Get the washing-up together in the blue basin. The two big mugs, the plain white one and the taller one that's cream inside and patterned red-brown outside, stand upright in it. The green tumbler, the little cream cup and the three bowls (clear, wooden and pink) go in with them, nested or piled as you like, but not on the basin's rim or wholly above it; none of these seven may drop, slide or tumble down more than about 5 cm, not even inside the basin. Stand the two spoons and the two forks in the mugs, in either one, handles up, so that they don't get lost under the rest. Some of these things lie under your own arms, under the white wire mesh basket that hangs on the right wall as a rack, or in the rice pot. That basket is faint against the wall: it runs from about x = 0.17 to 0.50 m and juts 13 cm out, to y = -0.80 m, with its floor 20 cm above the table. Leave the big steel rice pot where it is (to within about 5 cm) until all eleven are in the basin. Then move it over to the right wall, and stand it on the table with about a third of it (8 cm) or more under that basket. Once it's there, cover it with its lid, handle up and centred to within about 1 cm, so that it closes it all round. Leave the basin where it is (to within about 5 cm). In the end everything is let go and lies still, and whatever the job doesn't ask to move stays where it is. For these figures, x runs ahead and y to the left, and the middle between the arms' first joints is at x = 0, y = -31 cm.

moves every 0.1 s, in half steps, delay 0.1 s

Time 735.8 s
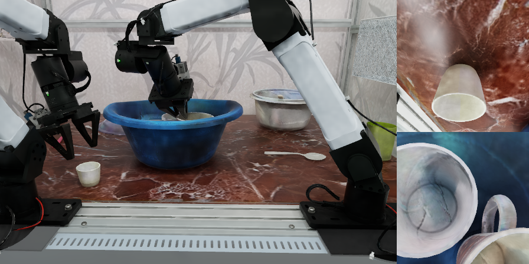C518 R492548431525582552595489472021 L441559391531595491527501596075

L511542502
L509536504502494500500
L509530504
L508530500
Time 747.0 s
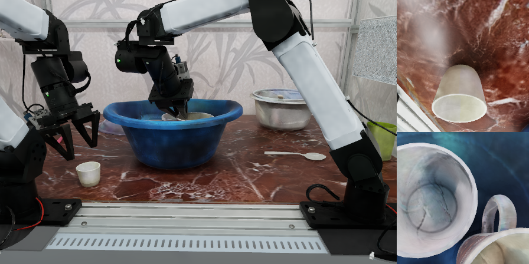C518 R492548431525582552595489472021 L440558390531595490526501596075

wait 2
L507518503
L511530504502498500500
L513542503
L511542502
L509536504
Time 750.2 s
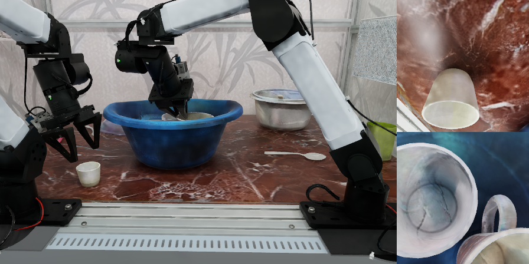C518 R492548431525582552595489472021 L441560391531595491525501597075

L497488495
L498488500
L498488502
L498488502
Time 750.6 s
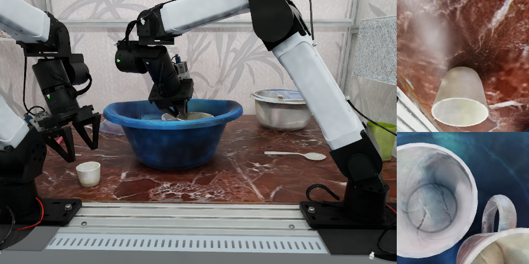C518 R492548431525582552595489472021 L440559390531595489526502597075

L499492504
L498496502
hold
hold
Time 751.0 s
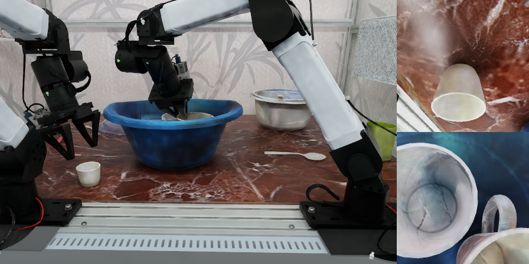C518 R492548431525582552595489472021 L440558390531595490527501596075

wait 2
L507518503
L511532504502498500500
L513542503
L511542502
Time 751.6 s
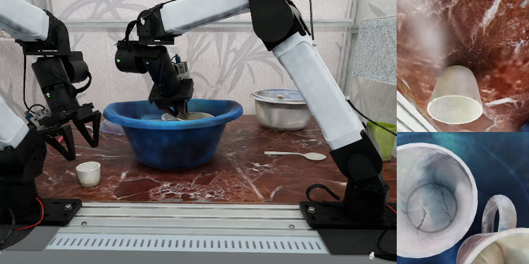C518 R492548431525582552595489472021 L441561391531595491527500596075

L511536502
L508534500
L507532496
L507532494
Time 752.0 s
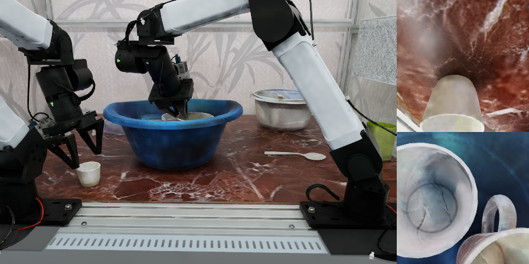C518 R492548431525582552595489472021 L442564391531595492527499596075

L507530494496498501500
L507530493
L507526493
L505520493
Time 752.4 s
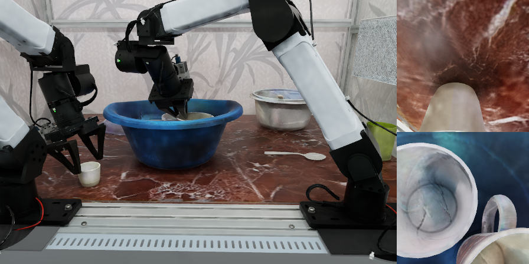C518 R492548431525582552595489472021 L443567390531595491527500596075

L503516495
L501514496
L501514494
L500514492
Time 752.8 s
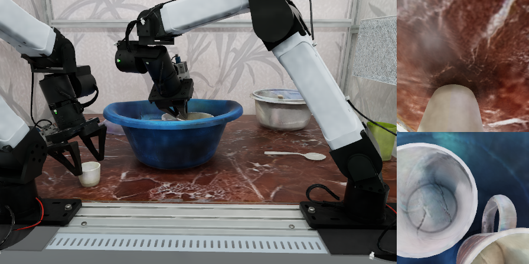C518 R492548431525582552595489472021 L443568391531595492527500596075

L500512492
L501506496
hold
hold
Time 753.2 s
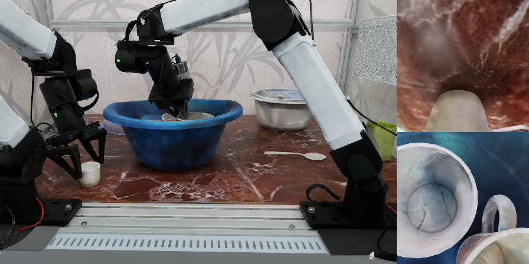C518 R492548431525582552595489472021 L443569390531595491526501597075

hold
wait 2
L491478498
L484454493496504501500
L482436500498502500500
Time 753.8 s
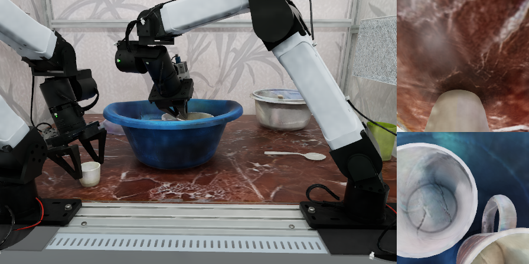C518 R492548431525582552595489472021 L442568389530595489526503597075

L482424510504502499500
L486446503
L491468494
L494484491
